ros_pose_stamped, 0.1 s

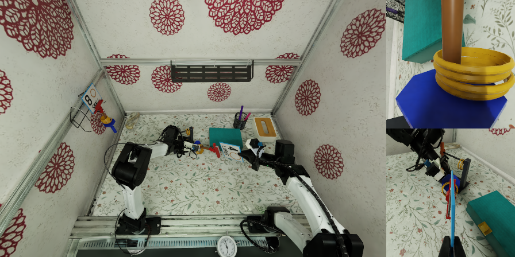R 260 -178 228, 50 78 -37, 85 -52 5, 2. L 411 59 79, 40 -67 -62, -76 14 -64, 19. Camera -127 54 885, 64 -1 -77, -1 -100 0
right_pose: {position: {x: 0.2603, y: -0.1781, z: 0.2284}, orientation: {x: -0.714, y: -0.418, z: -0.500, w: 0.255}}
right_gripper: {position: 0.0019}
left_pose: {position: {x: 0.4110, y: 0.0590, z: 0.0790}, orientation: {x: 0.492, y: -0.755, z: 0.433, w: 0.015}}
left_gripper: {position: 0.0190}

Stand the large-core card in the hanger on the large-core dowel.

right_pose: {position: {x: 0.2628, y: -0.1750, z: 0.2118}, orientation: {x: -0.732, y: -0.403, z: -0.481, w: 0.264}}
right_gripper: {position: 0.0000}
left_gripper: {position: 0.0000}
